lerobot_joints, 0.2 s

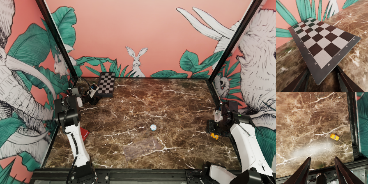R joints -15 63 53 -65 0 -1, 209 -360 141, 26 -7 -96, -25 -97 1, 60. L joints 19 134 82 7 44 44, 548 364 16, 70 -50 -51, -64 -76 -14, 62. Camera -124 67 878, 64 -1 -77, 0 -100 2
{"right_j1.pos": -14.5, "right_j2.pos": 63.1, "right_j3.pos": 53.4, "right_j4.pos": -65.0, "right_j5.pos": 0.1, "right_j6.pos": -1.1, "right_grip.pos": 64, "left_j1.pos": 18.7, "left_j2.pos": 134.1, "left_j3.pos": 82.1, "left_j4.pos": 7.2, "left_j5.pos": 44.5, "left_j6.pos": 44.1, "left_grip.pos": 67}

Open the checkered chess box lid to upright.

{"right_j1.pos": -14.5, "right_j2.pos": 63.1, "right_j3.pos": 53.4, "right_j4.pos": -65.0, "right_j5.pos": 0.1, "right_j6.pos": -1.1, "right_grip.pos": 64, "left_j1.pos": 16.8, "left_j2.pos": 132.9, "left_j3.pos": 79.3, "left_j4.pos": 19.8, "left_j5.pos": 36.8, "left_j6.pos": 46.4, "left_grip.pos": 60}
